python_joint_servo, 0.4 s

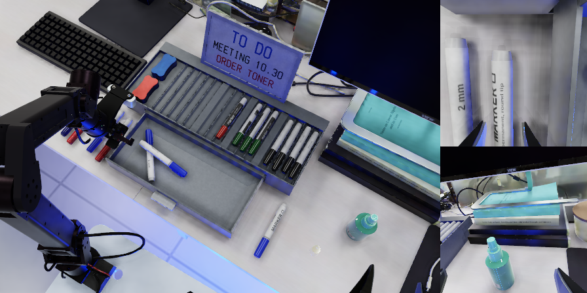R joints 12 1 1 -2 1 10, 241 -256 164, 98 19 -8, 18 -97 -17, 88. L joints 26 88 48 -33 9 28, 284 416 21, 26 -2 -97, -5 -100 1, 28. Camera 25 -26 867, 38 21 -90, 48 -88 0
right.servo_j([0.206, 0.011, 0.019, -0.033, 0.026, 0.171])
right.gripper.move(0.088)
left.servo_j([0.460, 1.539, 0.839, -0.572, 0.155, 0.483])
left.gripper.move(0.028)

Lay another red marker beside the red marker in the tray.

left.servo_j([0.445, 1.561, 0.831, -0.534, 0.139, 0.462])
left.gripper.move(0.004)
